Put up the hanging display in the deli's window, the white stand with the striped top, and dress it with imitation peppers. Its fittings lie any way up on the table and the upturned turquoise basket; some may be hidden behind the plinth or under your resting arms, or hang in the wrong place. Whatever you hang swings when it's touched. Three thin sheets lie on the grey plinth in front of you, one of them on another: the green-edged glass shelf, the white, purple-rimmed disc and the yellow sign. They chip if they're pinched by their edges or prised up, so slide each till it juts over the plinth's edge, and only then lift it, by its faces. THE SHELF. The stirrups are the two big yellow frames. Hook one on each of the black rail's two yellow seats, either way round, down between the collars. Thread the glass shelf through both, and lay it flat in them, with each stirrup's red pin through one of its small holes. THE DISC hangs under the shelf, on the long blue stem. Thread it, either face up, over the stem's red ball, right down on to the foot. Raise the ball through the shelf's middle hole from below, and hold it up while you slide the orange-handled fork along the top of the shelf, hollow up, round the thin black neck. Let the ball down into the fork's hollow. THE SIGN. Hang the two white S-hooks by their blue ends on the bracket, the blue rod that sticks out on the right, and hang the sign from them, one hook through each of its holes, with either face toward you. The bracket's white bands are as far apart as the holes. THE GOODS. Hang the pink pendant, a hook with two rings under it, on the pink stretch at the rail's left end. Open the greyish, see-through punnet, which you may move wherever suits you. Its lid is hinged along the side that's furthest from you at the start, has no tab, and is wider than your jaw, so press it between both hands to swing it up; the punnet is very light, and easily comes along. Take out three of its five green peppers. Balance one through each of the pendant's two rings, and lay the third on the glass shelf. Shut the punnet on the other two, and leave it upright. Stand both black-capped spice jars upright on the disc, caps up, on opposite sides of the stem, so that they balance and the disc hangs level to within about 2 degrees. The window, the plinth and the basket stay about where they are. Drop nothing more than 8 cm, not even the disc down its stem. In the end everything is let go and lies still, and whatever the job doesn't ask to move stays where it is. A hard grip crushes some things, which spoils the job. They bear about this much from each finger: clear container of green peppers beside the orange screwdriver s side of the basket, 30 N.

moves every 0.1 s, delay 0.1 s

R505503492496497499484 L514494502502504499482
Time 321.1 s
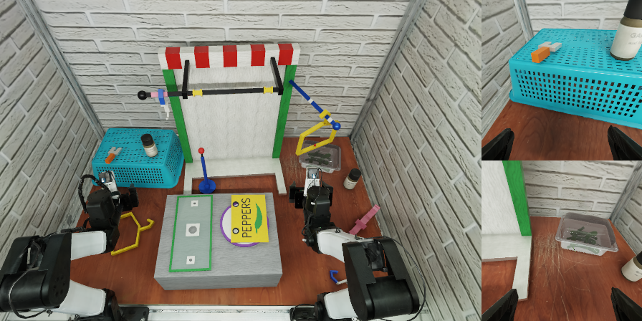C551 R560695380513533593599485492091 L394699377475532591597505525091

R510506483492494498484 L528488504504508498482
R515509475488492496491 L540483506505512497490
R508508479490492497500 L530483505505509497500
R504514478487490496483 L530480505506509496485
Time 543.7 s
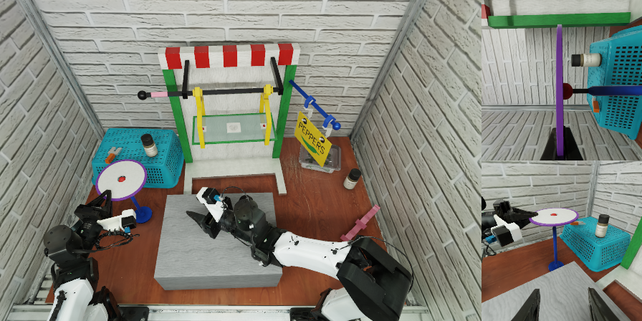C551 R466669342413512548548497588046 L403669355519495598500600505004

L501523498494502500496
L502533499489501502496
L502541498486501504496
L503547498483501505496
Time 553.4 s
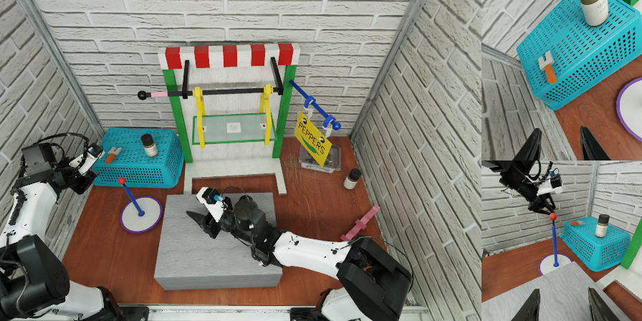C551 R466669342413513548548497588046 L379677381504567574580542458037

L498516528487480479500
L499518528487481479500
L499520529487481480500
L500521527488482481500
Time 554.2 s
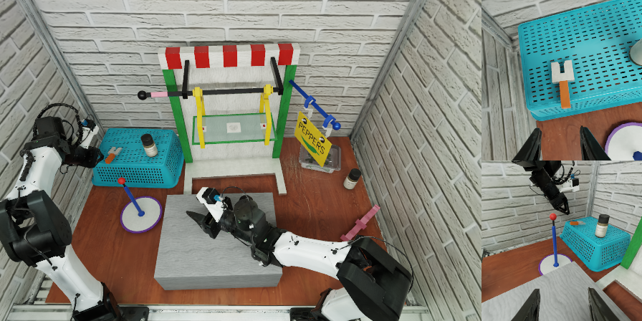C551 R466669342413513548548497588046 L375682398504577564598510481037

L505519510494494493500
L505518508494495494500
L506516508495496495500
L506514508495497495500
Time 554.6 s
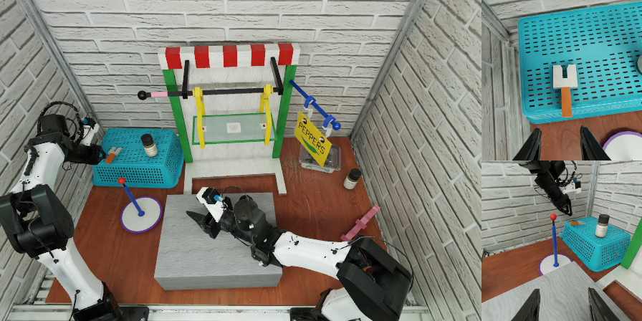C551 R466669342413513548548497588046 L375685401505579561599504487037

L505515508496497495500
L505515507496497495500
L506515504496498496500
L506512503496499497500
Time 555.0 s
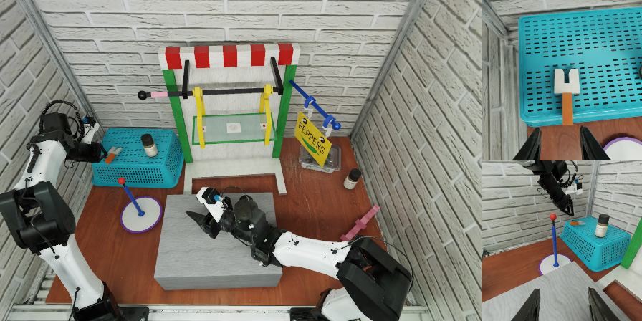C551 R466669342413513548548497588046 L375687403505580560600500491037

L506510502497500498500
L506510502497501498500
L506511501497501499500
L506511501497501499500
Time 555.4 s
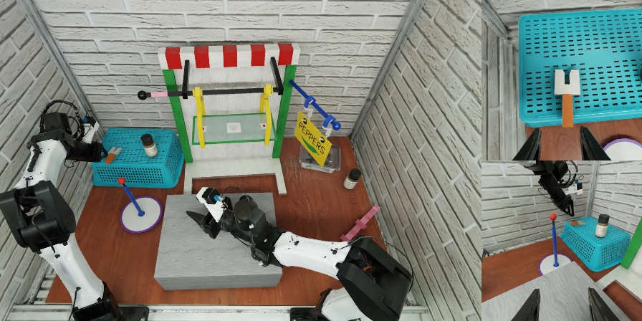C551 R466669342413513548548497588046 L375687403506580560600499491037

L506510501497501499500
L503507500
L501503500
hold
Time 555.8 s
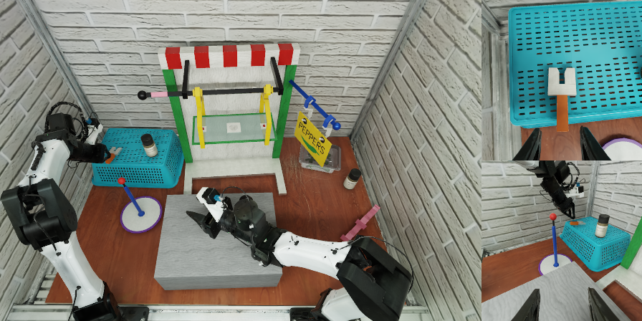C551 R466669342413513548548497588046 L377690403507582557599498490037

L499498500
hold
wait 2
L500501503501500500506
L501503507501500500506
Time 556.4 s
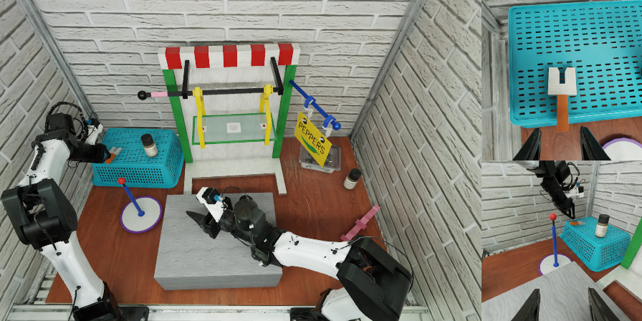C551 R466669342413513548548497588046 L377690404507582557600498490038

L501505510501500500509
L502506513501500501506
L502507514501500501509
L502506514501500501506
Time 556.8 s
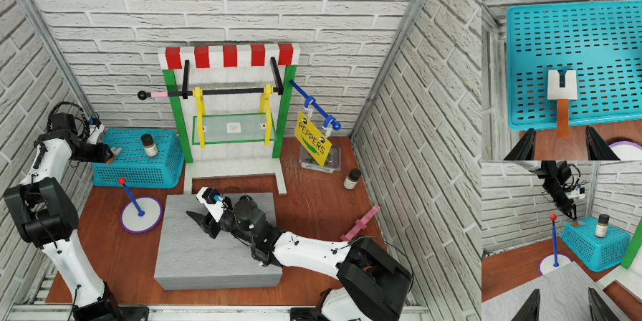C551 R466669342413513548548497588046 L377691405507582557600498491049

L501505514501500501505
L501505515
L501505514
L502506513
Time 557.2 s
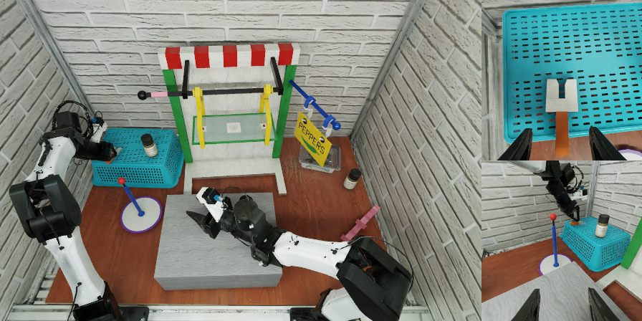C551 R466669342413513548548497588046 L378693409507582557600499490055

L502508513
L502509512
L501508511
L501508510
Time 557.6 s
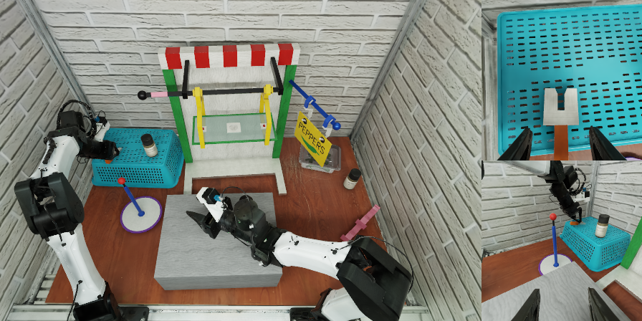C551 R466669342413513548548497588046 L379695411507582556600498490055

L500507510
L500507510
L500507510
L500505509
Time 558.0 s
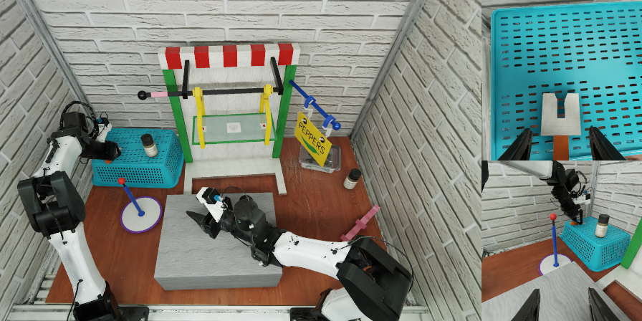C551 R466669342413513548548497588046 L379698413507583556600498491055

L500502508
L500500506
L500500505
L500500505
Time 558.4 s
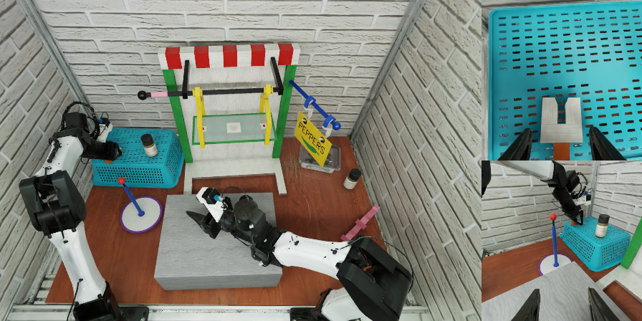C551 R466669342413513548548497588046 L379699414507582556600498491055

L500501505
L500501504
L500501503
hold
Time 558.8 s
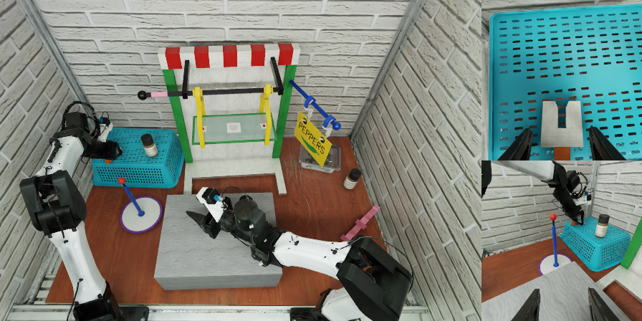C551 R466669342413513548548497588046 L379699415506582557600499490055

hold
hold
hold
hold
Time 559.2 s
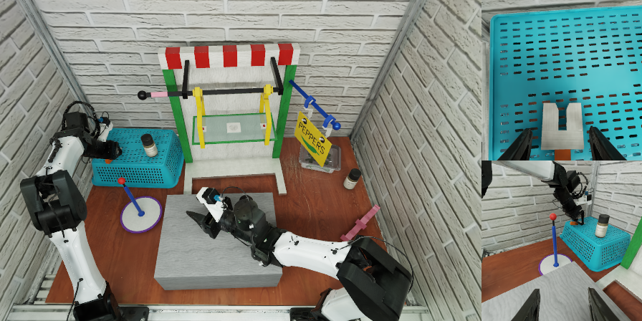C551 R466669342413513548548497588046 L379699415506582558600499490055

hold
L500500499500501501460
L500500499500501501460
L500500499500501500463
L501500499500500500463
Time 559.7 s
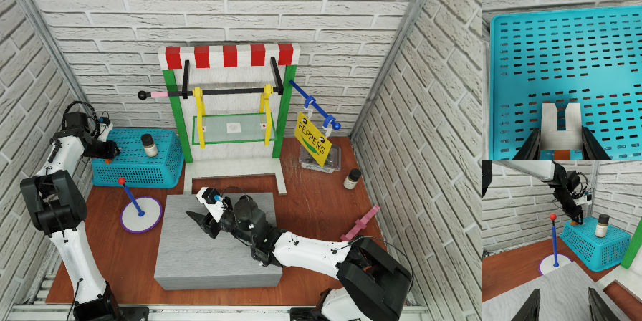C551 R466669342413513548548497588046 L379699415506582558600499491037

L500500499500500500463
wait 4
R501498504495503506491 L500492499
R502496508490506512491 L501483499
R503496511486508517495 L504471501502500498490
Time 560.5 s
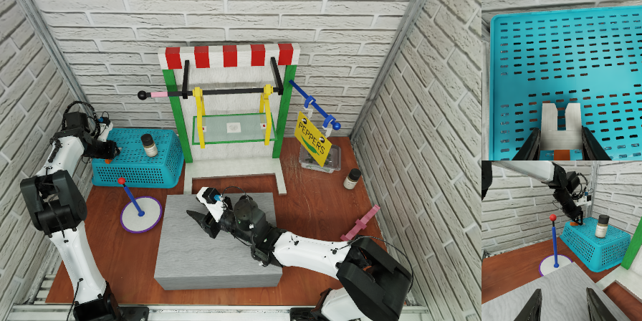C551 R466668343413510548549501587038 L379698415506582557600499491037

R505496513484509519500 L508460503503499495490
R506495513484509520500 L518458507505498489490
R506492513484509521500 L527458509507497483490
R506492511487508517500 L528470507505497483490
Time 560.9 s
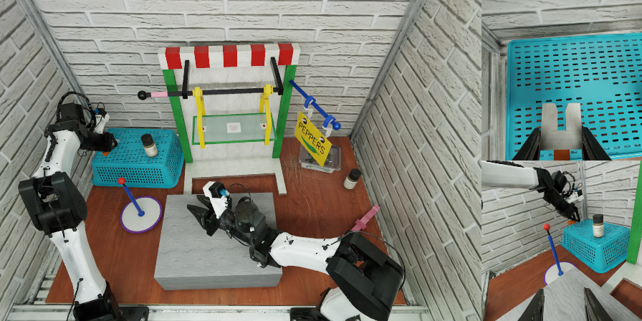C551 R466667346416503554553522582038 L381687419509577563600495492037

R507493512487508518500 L532471508506497480490
R507494512486508519500 L534464511508496478490
R506498510488507515500 L526466510508497482490
R506498511487507516500 L529460512511496480490
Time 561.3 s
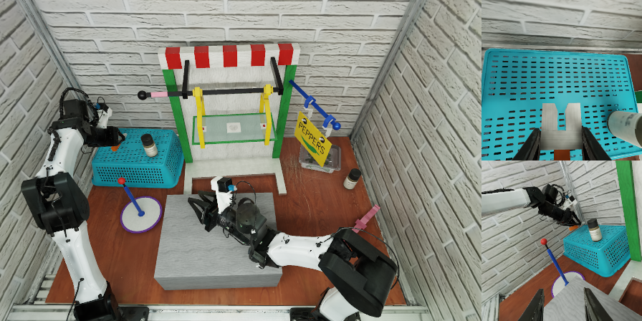C551 R467665349420497560554540574038 L390684421520574564597478496037

R507496511486507518500 L532454513513496478490
R507496513484508520500 L538450512515495475490
R507497513483509521500 L543449509515495473490
R507496514483509522500 L547450504515495472490
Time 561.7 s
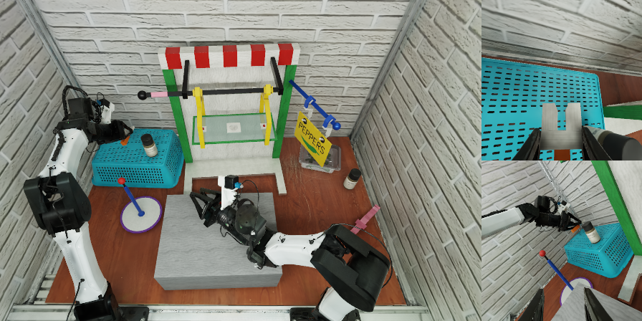C551 R468664352425492566550558564038 L400679424529564571591459499037

R507495514484509523500 L548450502515495472490
R506495511488507518500 L533456501513497479490
R505493511489507518500 L532457498513497480490
R504491511490507518500 L534460493513497480490
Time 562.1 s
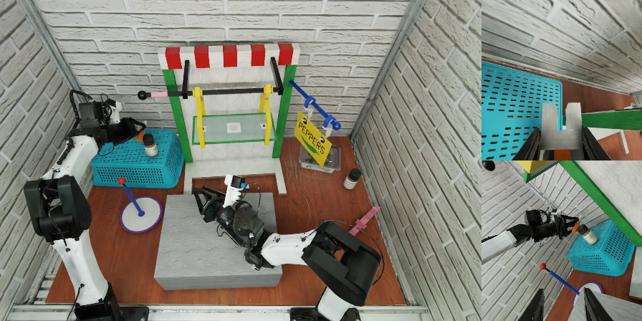C551 R470665355431490572544572553038 L411674425538553576581441500037

R503492511491506516500 L532466489511497482490
R503493512491506516500 L537462486512498481490
R504493512490506517500 L537460484513498481490
R503493512490506517500 L535463481511497481490
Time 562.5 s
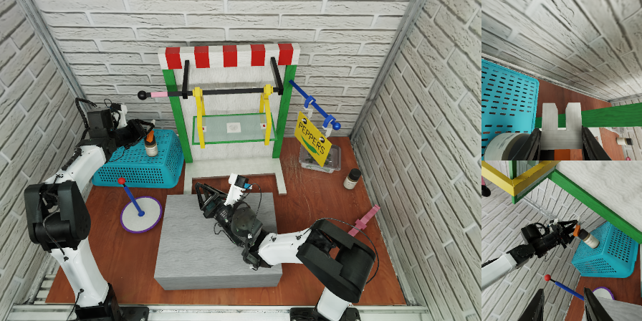C551 R471663358438487577535584542038 L424672420543541580568427501038

R502494513490506516500 L535461479512497481490
R501494514490506516500 L534459478513496480490
R501496514490506516500 L531460476513496480490
R500496517490506517500 L530461476512495480490
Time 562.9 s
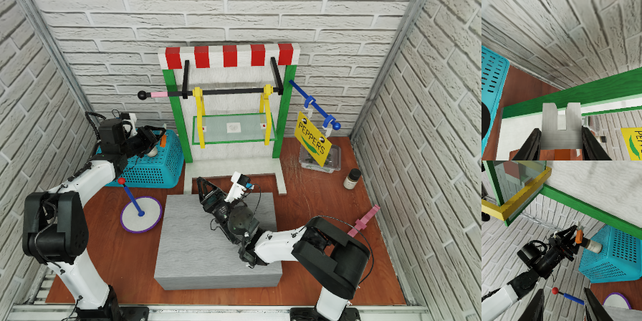C551 R471662362444485581525591534038 L435670413548532582556417499038

R499497520489506517500 L529461475512495479490
R498497522489506516500 L527462475512495480490
R500498516492504511500 L527465473512496478490
R501502511494503506500 L525466473512496477490
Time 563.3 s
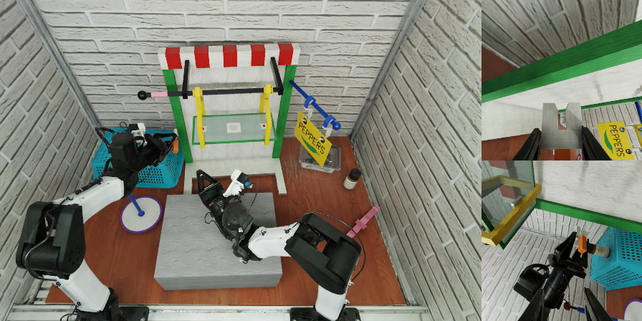C551 R470660366450483585511596525038 L447667404551521584541409497038

R501506506496502502500 L520468476511496479490
R500506506497501500500 L518469475511497478490
R500505505 L515469476512497478490
R500504505 L513471476512497479490
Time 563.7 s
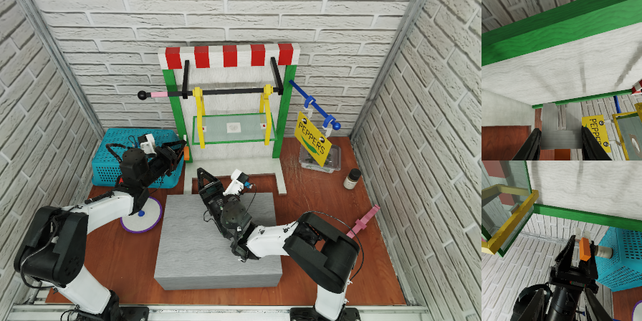C551 R471660367452484586507597522038 L457666396553509584524403495038

R500503504 L508470483511497484490
R500503503 L504470486510497485490
R500502502 L502474487509498486490
L503480486508498488490
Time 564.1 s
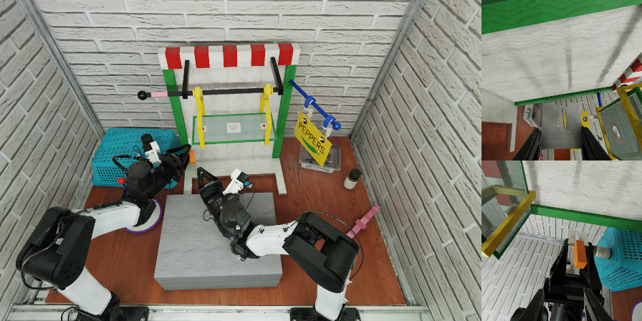C551 R470661368452485586507597521038 L462664391553498585511401491038

L503483487507499489490
L502484489506499490490
L501486491505499491490
L501490491504499492490
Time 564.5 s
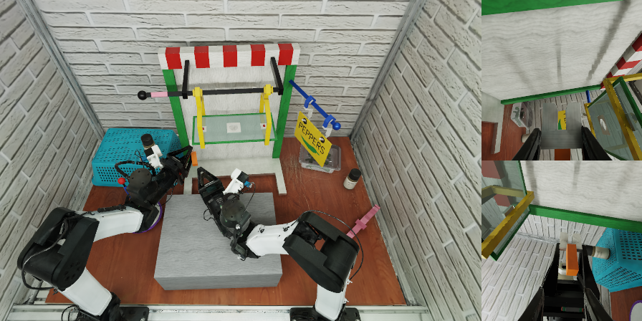C551 R471661368452486587508598521038 L464661387552489585501401487038

L502493491504499493490
L501495492503499494490
L500496495503499495490
L498495498502499496490
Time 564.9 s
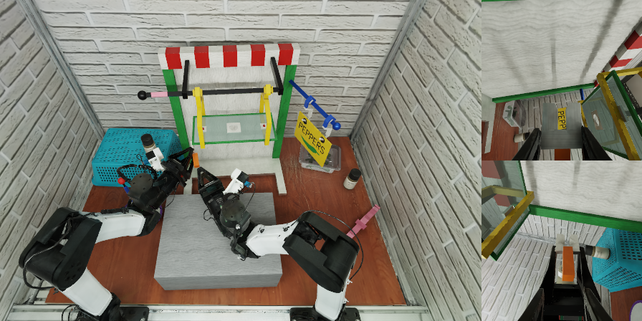C551 R471661368452486587508598521038 L465660385552486584497401485038

L497495499502498497490
L497496499502499498490
L498496499
L498497498
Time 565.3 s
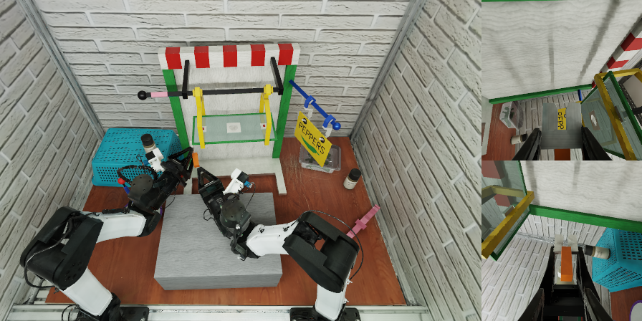C551 R471661368452486587508598521038 L465660385551484585495401484038

hold
hold
hold
hold
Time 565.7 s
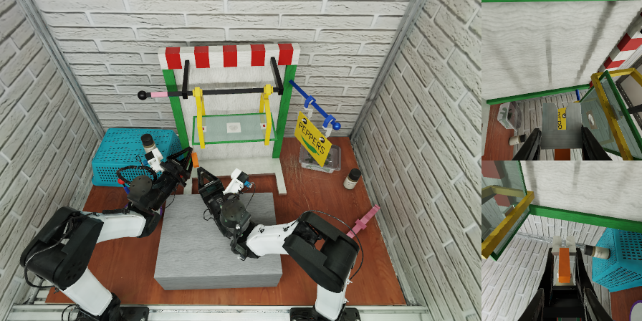C551 R471661368452486587508598521038 L465659385551483584494402483038

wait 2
R497499506
R495498512500501501500
R495498511
R495500511
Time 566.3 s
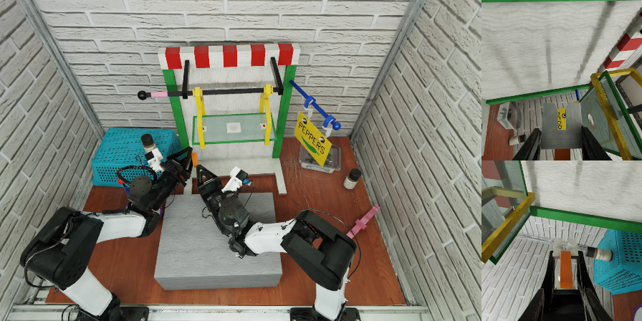C551 R469660371454484587507597522038 L465659385551482584494402483038

R495502509
R495502511
R496504507
R496504506498499499500
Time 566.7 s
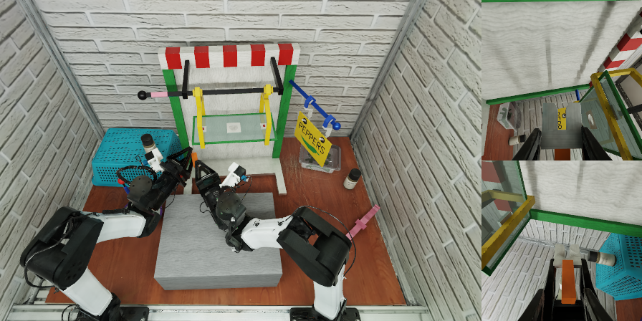C551 R469659374455483588507597522038 L465659385551482584494402483038

R495504505
R494503507
R494503508498499499500
R494503506
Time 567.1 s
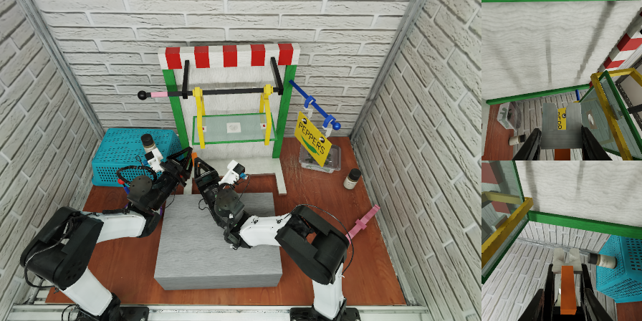C551 R468659376455484588507597521038 L465659385551482584494402483038

R495504503
R497505501
R497505500
R498505500
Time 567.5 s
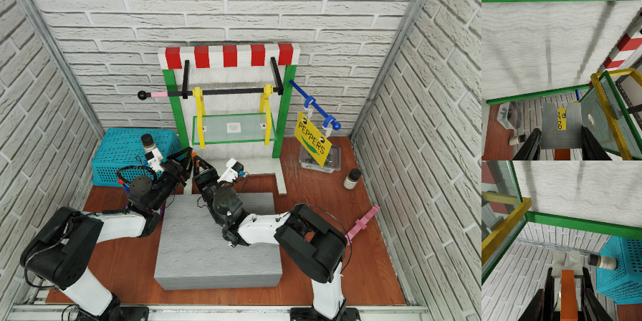C551 R467658377456484588507598521038 L465659385551482584494402483038

R498504500
R498503500
R498502500
R499502500
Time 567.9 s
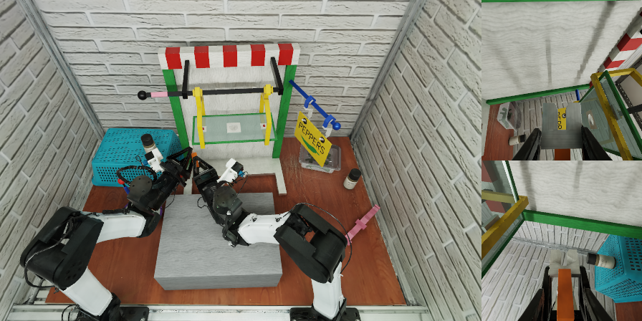C551 R467659377455486588507598520038 L465659385551482584494402483038

hold
hold
hold
R500499500500500501462
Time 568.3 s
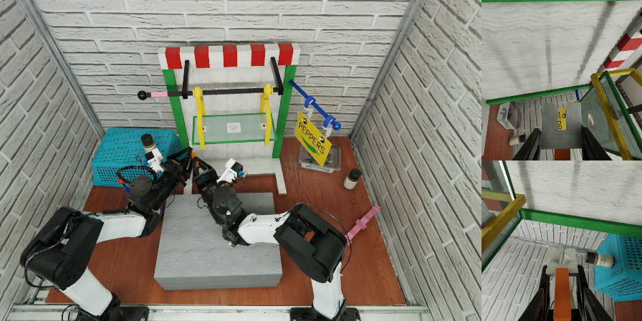C551 R466660377454486588508598519038 L465659385551482584494402483038

R500499500500500501462
R500499500500500501483
R500500500500500500487
R500500500500500500487
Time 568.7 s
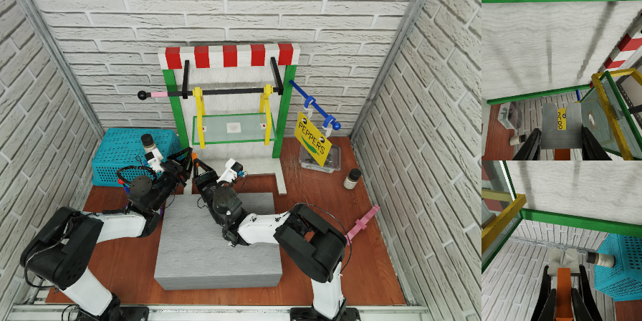C551 R466660377454486588507598520014 L465659385551483585495402483038

R501500500500500500487
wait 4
L501499500500500500515
L501499500500500500515
L500499500500500500514
hold
hold
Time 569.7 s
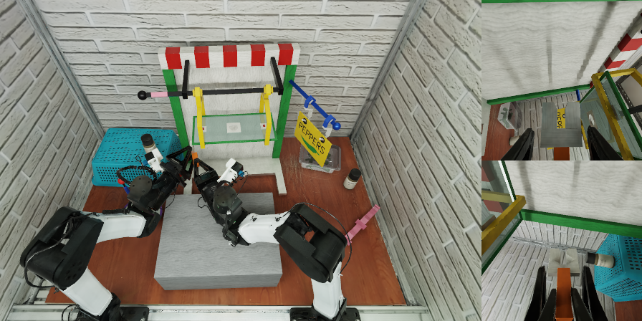C551 R467660378454486588507598519014 L465659385551483585495402483051

hold
L495502492
L490504484
L490503484
L490498483
L490495485503500498500
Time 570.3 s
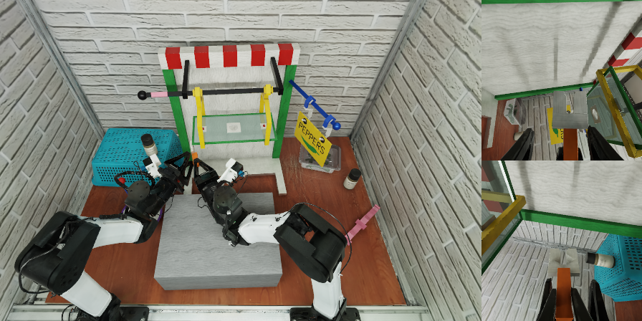C551 R467660378454486588507598519014 L463662381551485585496401486051

L489497484503500499500
L490497486
L491495488503501499500
L493494489503501499500
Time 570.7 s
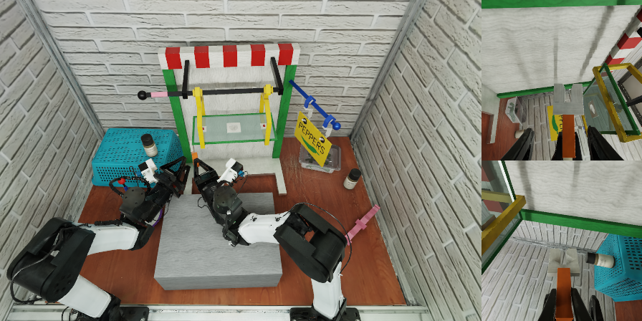C551 R467660378454486588507598519014 L461663377550485585496401486051

L494495489503501499500
L494496489
L494497490
L495497492
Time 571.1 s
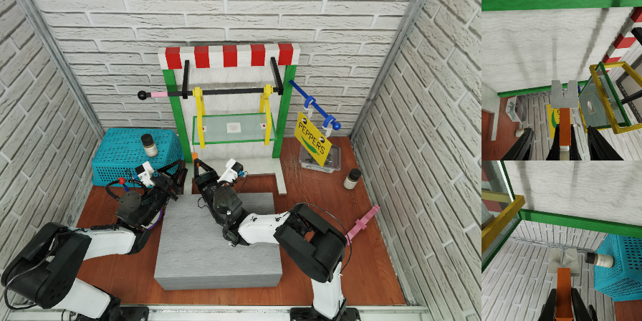C551 R467660378454486588507598519014 L459663374550485585496401485051

L497495495
L498495496
L498495497
L498495497
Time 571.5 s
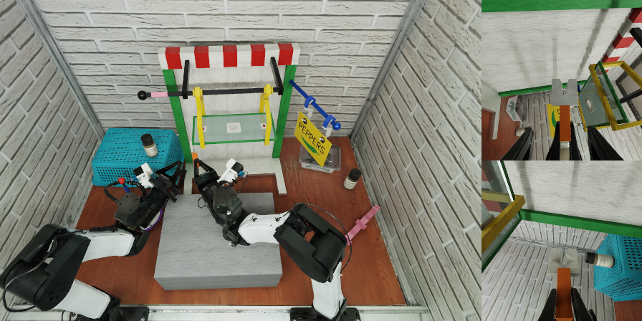C551 R467660378454486588507598519014 L458663373550485585496401485051

L498495497
L499496497
L500497498
hold
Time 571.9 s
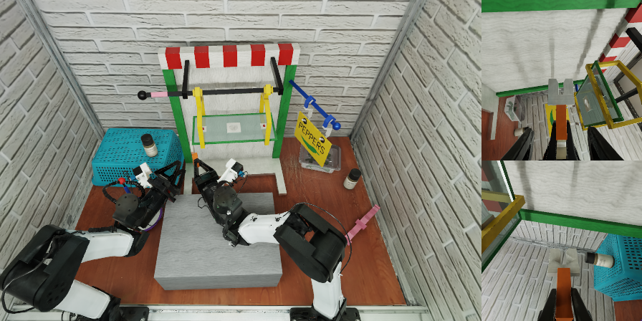C551 R467660378454486588507598519014 L458662373550483585495402483051

hold
hold
hold
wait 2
R499490488501500495490 L497502496502501505489
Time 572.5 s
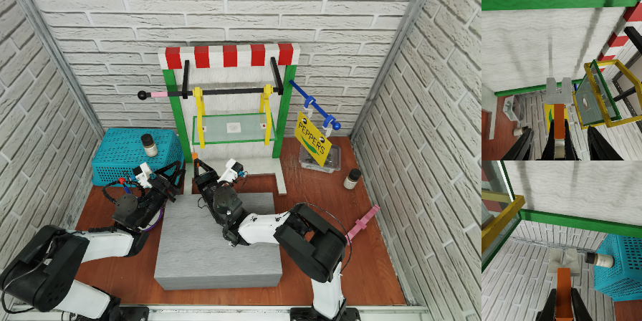C551 R467660378454486588507598519014 L458662373551482584495402483051

R498481476503499489490 L494503492506502511489
R498476471503499486490 L493503491508503513494
R499469466505499483490 L495504489510504517495
R500474467505499480490 L497506487511505519495
